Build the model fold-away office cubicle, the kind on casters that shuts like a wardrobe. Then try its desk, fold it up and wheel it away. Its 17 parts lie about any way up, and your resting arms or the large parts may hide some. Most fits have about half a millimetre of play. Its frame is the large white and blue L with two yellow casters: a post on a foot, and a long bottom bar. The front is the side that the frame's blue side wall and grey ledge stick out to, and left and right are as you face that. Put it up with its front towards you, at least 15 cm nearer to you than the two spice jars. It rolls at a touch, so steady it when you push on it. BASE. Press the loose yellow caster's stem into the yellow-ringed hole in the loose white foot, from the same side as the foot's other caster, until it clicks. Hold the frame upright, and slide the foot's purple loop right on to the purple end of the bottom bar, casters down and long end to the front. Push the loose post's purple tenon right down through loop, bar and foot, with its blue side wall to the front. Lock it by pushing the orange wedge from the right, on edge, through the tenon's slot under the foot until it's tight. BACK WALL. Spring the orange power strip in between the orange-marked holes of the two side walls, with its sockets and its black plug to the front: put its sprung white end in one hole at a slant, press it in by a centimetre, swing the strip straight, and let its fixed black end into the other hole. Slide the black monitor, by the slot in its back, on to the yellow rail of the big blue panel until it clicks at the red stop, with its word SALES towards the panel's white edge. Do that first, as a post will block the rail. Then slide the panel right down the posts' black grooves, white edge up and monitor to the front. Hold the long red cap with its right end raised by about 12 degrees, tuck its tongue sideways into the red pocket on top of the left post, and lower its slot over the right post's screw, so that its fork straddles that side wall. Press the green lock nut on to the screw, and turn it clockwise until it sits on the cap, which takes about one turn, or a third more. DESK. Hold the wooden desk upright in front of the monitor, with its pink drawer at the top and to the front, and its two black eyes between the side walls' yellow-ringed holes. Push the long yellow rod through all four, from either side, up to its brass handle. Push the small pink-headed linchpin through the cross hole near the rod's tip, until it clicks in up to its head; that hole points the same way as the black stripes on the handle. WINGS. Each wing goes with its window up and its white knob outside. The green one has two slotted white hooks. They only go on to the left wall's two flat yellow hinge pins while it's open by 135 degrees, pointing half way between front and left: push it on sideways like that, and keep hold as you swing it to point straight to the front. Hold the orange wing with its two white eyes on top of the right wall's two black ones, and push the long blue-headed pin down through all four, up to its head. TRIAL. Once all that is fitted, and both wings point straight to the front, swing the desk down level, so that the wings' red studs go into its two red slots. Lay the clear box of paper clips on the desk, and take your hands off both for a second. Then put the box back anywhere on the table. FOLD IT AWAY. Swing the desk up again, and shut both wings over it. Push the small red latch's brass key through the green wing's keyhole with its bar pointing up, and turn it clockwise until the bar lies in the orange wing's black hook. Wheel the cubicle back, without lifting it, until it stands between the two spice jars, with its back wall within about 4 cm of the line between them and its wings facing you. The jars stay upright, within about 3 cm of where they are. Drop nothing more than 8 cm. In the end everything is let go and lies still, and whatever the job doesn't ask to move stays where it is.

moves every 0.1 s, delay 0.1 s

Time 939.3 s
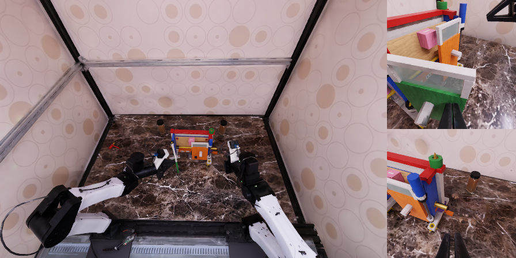C551 R535671350471544585594496534005 L472683346582528550552499415004

R522518463491475498500 L510493513503479498500
R509514466493477500500 L506494513503482498500
R502507467495474502500 L504495517502480498500
R504499468496473504500 L505494520502479498500
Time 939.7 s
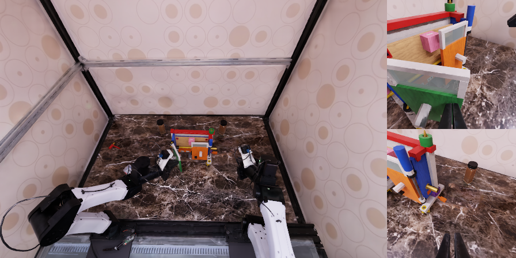C551 R547674344464549579589494544005 L476683347575529560563499422004

R517495469497475505500 L510492519503478498500
R504496472498477506500 L507488519504482497500
R484499475500479507500 L508485523504478496500
R472499478500483508500 L510486527504474496500
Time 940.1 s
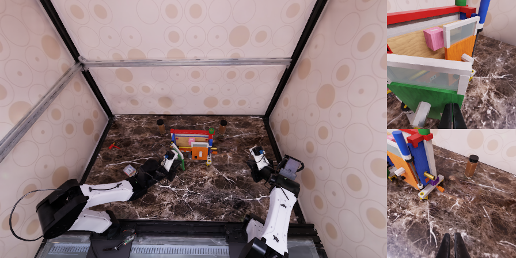C551 R558674341456553572584496554005 L479684349564530570574500432004

R476495483501488507500 L515487529504471497500
R481496487500492507500 L511488529504469497500
R484497489499494507500 L501489525504474497500
R486497490499495507500 L496492523503476497500
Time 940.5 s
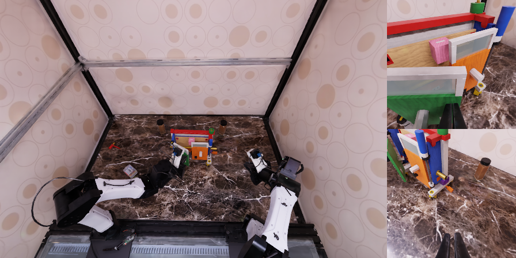C551 R555674339451551570580495560005 L486682355548528583586501449004

R488498491498496506500 L495496521502478498500
R491499493498497505500 L499497519501480499500
R494499495498499503500 L500498515501482500500
R498499497 L498498511501485500500
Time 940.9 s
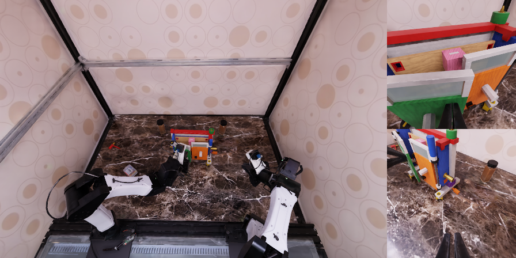C551 R552673337446550568578500562005 L487681360535526590593500464004

L497500509501488500500
L497501508500490500500
L498501508500491501500
L499500508501491501500
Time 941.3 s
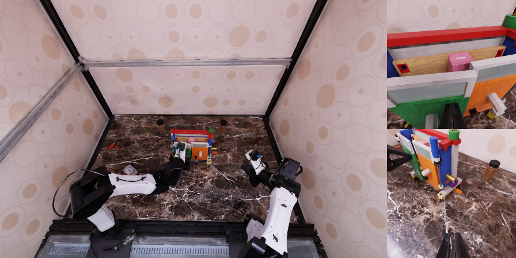C551 R552673336446549568578500563005 L486681362527527592596499472004

L500501507501491501500
L500501507501492500500
L500501506501492500500
L500500505501493500500
